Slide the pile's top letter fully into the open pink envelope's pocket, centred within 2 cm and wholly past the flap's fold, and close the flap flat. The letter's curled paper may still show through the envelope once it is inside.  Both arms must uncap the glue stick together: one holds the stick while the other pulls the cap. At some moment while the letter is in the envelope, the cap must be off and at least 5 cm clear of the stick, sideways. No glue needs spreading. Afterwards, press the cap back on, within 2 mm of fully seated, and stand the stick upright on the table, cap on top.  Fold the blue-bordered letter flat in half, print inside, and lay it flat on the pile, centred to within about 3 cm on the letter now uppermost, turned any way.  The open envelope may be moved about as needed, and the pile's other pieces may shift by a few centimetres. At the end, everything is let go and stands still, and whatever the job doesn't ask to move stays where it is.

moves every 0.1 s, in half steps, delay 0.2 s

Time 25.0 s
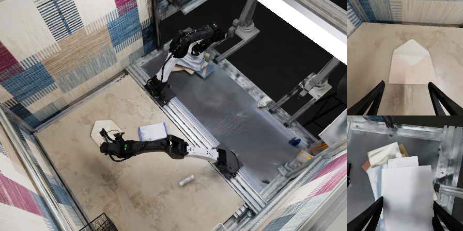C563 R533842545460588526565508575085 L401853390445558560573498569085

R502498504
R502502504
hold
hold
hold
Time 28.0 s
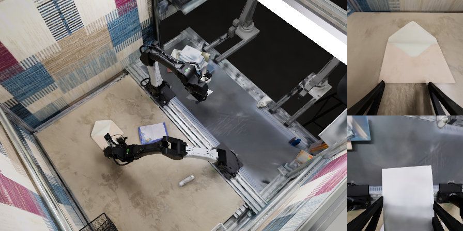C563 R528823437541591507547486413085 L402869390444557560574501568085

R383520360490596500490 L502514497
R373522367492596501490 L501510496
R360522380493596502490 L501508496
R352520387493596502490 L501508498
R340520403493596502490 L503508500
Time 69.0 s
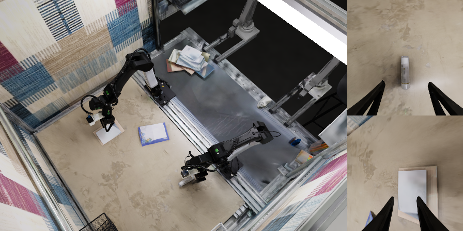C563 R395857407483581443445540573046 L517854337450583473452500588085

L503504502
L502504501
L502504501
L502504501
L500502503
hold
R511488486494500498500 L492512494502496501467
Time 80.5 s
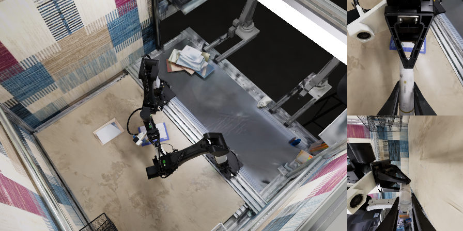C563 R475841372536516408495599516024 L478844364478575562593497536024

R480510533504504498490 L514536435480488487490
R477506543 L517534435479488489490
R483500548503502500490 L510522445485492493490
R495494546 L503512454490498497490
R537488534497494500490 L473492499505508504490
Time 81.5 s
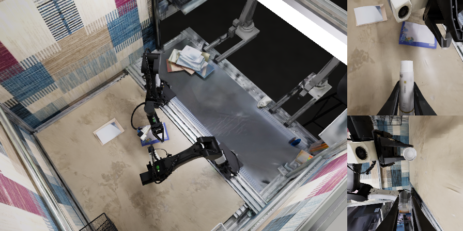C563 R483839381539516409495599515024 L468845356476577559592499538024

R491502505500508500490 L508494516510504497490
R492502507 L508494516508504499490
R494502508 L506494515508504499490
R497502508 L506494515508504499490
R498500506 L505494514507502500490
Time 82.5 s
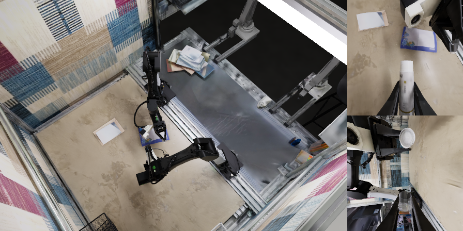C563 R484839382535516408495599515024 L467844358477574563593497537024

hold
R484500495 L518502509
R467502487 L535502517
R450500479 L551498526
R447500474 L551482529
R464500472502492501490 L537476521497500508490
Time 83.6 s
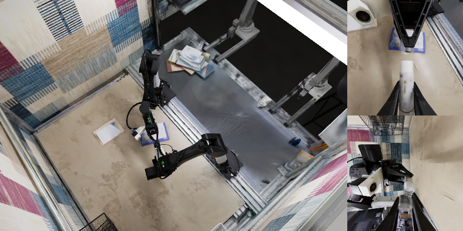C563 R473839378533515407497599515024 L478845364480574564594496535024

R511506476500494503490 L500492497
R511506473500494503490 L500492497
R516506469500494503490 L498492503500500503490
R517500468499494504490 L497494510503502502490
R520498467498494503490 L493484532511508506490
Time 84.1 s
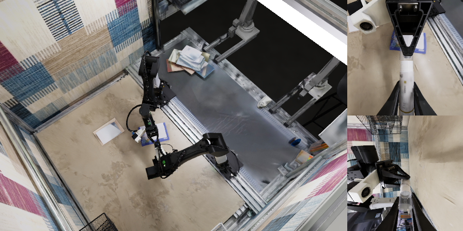C563 R473840375534516407497599516024 L478844364478574563593498536024

R523494467496494505490 L489472550517512511490
R526488467495492504490 L483460568523516515490
R531482463492490504490 L478446591533520520490
R530480465492490504490 L477444593533522520490
R528480466492490504490 L478444591534520521490
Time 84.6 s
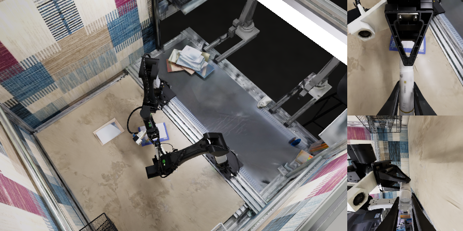C563 R475841373535516408497599516024 L478844365478575563594498535024

R528478466492490504490 L478442591534522521490
R530478468492490504490 L479442590534522521490
R519484475495492504490 L485460559525514514490
R512490481496494502490 L492476527515506509490
R507494488498496503490 L496490505508502503490
R500500493500498503490 L503502482500496500490
R498498496 L503502482
R498498499 L505502481
L504502485
L504502485
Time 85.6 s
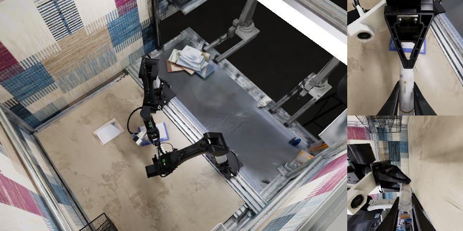C563 R475841373535516408497599516024 L478844365478575563593498535024

L504502485
L504502485
L504502485
L504504488
L504504488
L505504491
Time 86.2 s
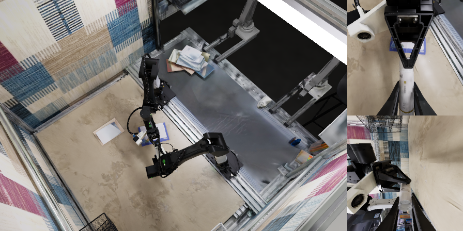C563 R475840372535516408496599516024 L478844365478574563593498536024

L503504492
R500502503 L503504492
R500502503 L503504492
R503504500 L501504496497500498532
R504504495 L500504500497500498532
R504504495 L499504502497500498522
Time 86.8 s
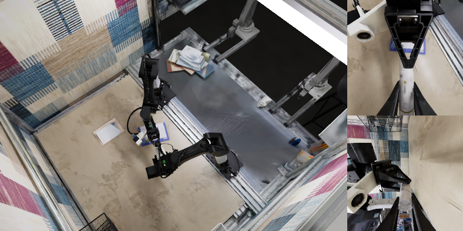C563 R475840372535517408495599516024 L478843364477574564593498536034

R502502494 L500504507
R502500494 L506490489
R502500494 L514476473
R502500494 L521452443
R502500494 L526432424
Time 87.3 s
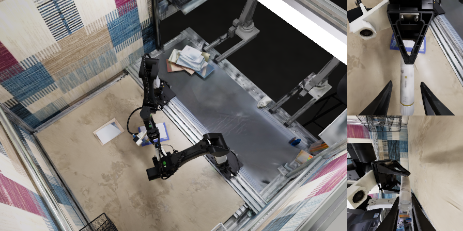C563 R475841372535517408495598517024 L479842360477574563592497538055

R491496518 L523452460495500491500
R480492543 L519484505494496478500
R441488558512512497490 L514528554490480460500
R406482564525524494490 L504544574484464452500
R378498557543538490490 L497556579479442451500
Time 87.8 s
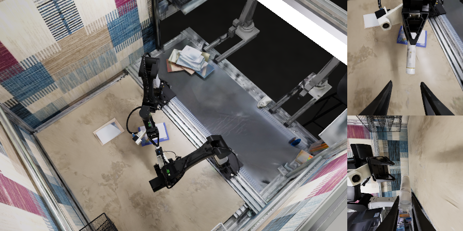C563 R469838377532518407497598517024 L482836355478578559589492544055

R370534554563546483490 L486556570474426458500
R377564562577550476490 L475554562476412469500
R383578579585554472490 L466550557479402479500
R400578610586558470490 L462542556486396489500
R413570630586558470490 L456532557491392498500
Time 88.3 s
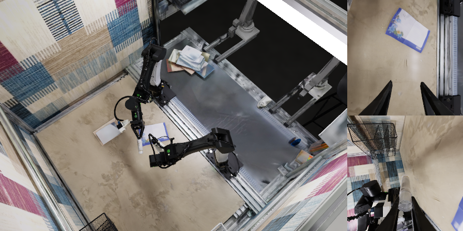C563 R444835385507540408511591540024 L485846370484589543567478571055

R434560651586558470490 L453522557501392508500
R449554668587556469490 L453512557508392516500
R476544689590556465490 L458504558519394522500
R496534702589554463490 L458494561525394527500
R526524712590550461490 L461486561535398530500
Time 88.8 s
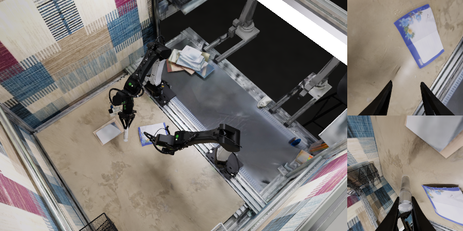C563 R427840407487576436543562565024 L486854383470592526517478596055

R547516718590548458490 L464480560543400533500
R570520715588544457490 L471474558553404533500
R583520707584540456490 L475470559557408534500
R578540661566528463490 L477466556563416533500
R563552614549520472490 L480464553566420533500
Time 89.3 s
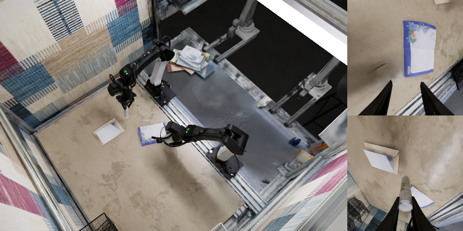C563 R430841443492598483572518567024 L489857395448583522468457584055

R549554571533510480490 L480466540558434529500
R538550549524508485490 L477468533551446526500
R525536537519508489490 L473466522536462525500
R521534531516508492490 L472466516524474521500
R520532530516508492490 L473466515515484519500
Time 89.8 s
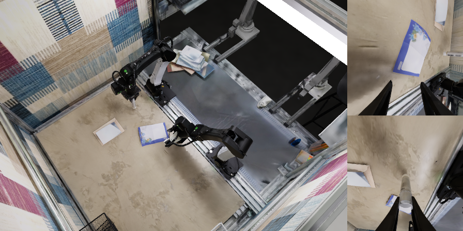C563 R434847451498600494575505566024 L491858400436574522449438559055

R521532531515508491490 L476466515511490519500
R521528529515506491490 L479470514508492516500
R522528530515506491490 L482472514506494515500
R522524530515506491490 L484478511505494514500
R524520531515506491490 L487482507503496510500
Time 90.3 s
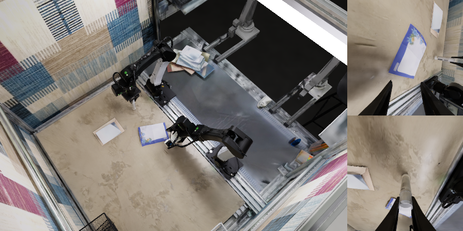C563 R433850451497600494575506566024 L489856401432570522448433553055

R522516530515506491490 L491488505502498507500
R524514531516506489490 L496494502
R526514532516506489490
R526514532516506489490
R524514528515506491490
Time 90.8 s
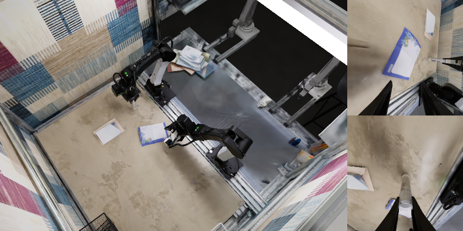C563 R434851451497600495575506566024 L487854402428566522451429551055

R519508522510506493490
R517508521510504493490
R517508521509502492490
R515508517509502492490
R515508514508500493490
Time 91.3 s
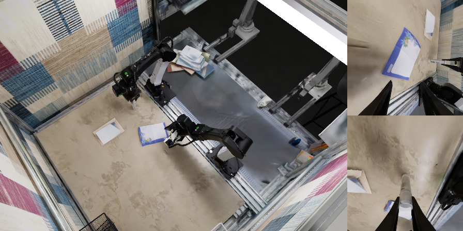C563 R434852453498600497577504564024 L487854402428566522451429551055

R513510513508500493490
R511514511505500494490
R513516510505500494490
R513518510505500494490
R500500500500500500490
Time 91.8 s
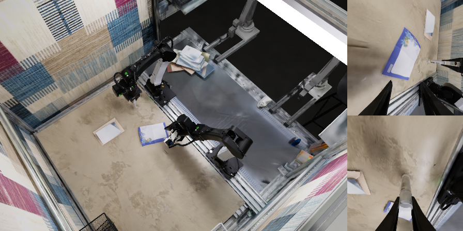C563 R435852453498600498577503564024 L487854402428566522451429551055

hold
R500498500
hold
R500494500
R500494500
R498492499
R500490497
R500490497
R498490496
R493490492
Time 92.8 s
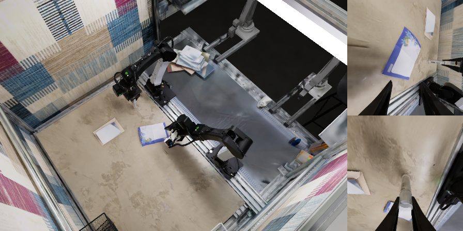C563 R436852454499600499577502563024 L487854402428566522451430551055

R489490489495500504490
R487490487495498504490
R488490486494498505490
R491492488495498504490
R495496491
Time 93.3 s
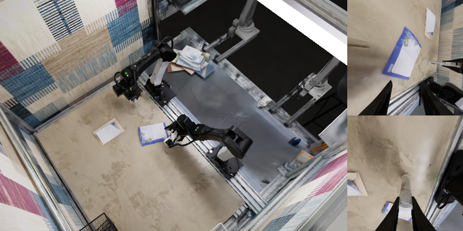C563 R435851454499600500577501563024 L487854402428566522451430551055

R495498494
R495498494
R496498495
R499498494
hold
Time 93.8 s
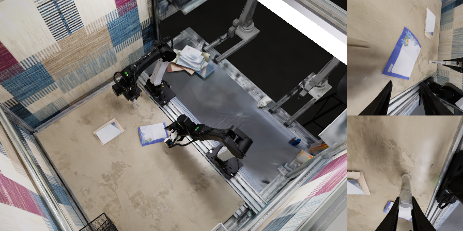C563 R435851453498600499577502563024 L487854402428566522451430551055

hold
hold
hold
hold
hold
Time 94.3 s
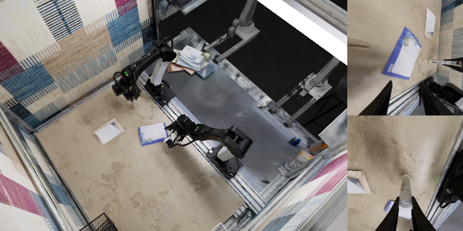C563 R435851453498600498577503563024 L487854402428566522451430551055

R500500500500500500528 L499500502500500500460
R498500499500500500528 L499500502500500500460
R498500499500500500519 L499500502500500500470
R498500499 L499500502500500500490
R500488500
R500476500
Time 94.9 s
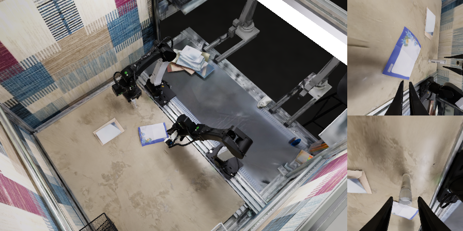C563 R435850453498600498577503563050 L487854402428566522451430552005

R502452501
R506438505
R511434509
R516440512505500494500
R519462505505488491500
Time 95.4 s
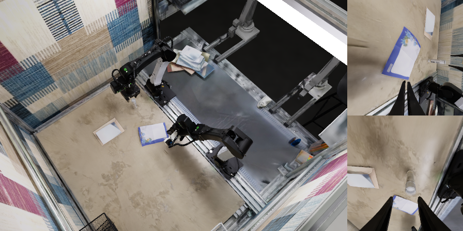C563 R432839451494600495577508563050 L487853402428566522451430551004

R516482495502476491500
R511500476496452492500
R506508456489434494500
R503512440484418498500
R498514430480410503500
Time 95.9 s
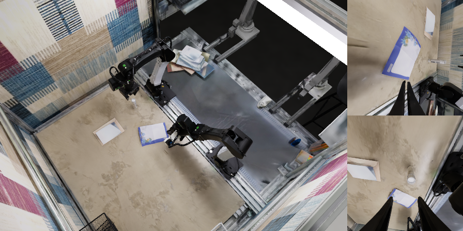C563 R433836449499600494565505575050 L487854402428566522451430552004

R497516425475404506500
R498516423473404509500
R501518423471402511500
R506520424470402512500
R509524426470402512500
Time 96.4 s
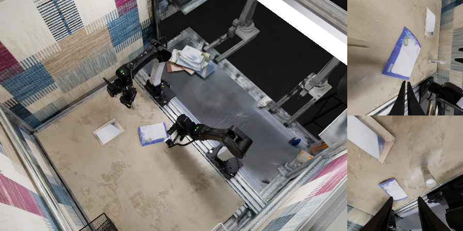C563 R433838435504598480509519598050 L487854402429566522451430552004

R513528427469402514500
R518530428468402516500
R520530427467402517500
R522526429465404519500
R526526429464404520500
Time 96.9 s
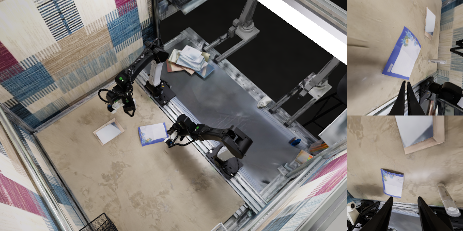C563 R435843422512594469453533582050 L487854402429566522451430552004

R530526432461406521500
R533526434460406522500
R534526436457408523500
R537526435456408524500
R539526439455410523500
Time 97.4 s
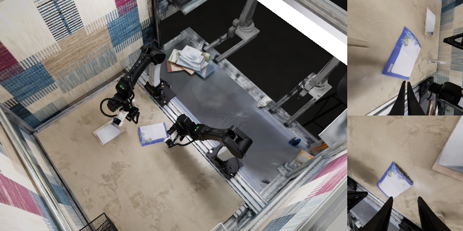C563 R438847412520590460417537541050 L487854402429566522451430552004

R541526443455414523500
R537526455460428520500
R532526464465442516500
R524516478475462509500
R518510486483478502500
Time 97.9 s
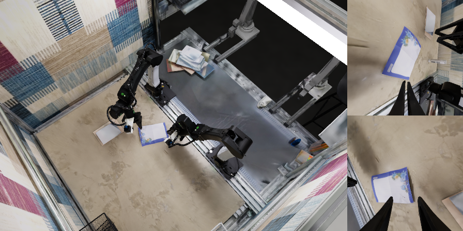C563 R444852403528584453404527490050 L487854402429566522451430552004

R516506492488488499500
R516506495494492495500
R518508499496494495500
R518506499498494493500
R514508501498496493500
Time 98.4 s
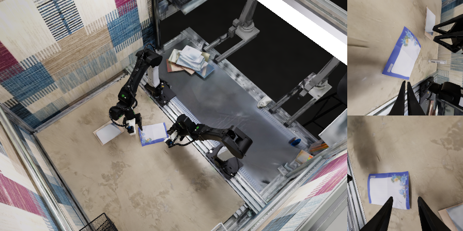C563 R444852401530581450405523480050 L487854402429566522451430552004

R509504502
R504502501
hold
hold
hold
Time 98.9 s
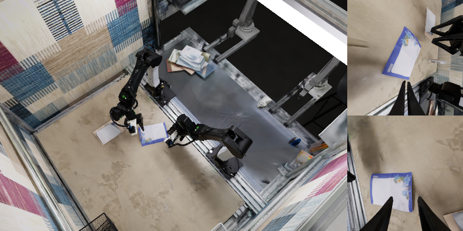C563 R446853401533580450406525479050 L487854402429566522451430552004

hold
R499502502502502501495 L486506505
R499502502502500501495 L471512511
L462532514
L459544514
R498518499 L470546510
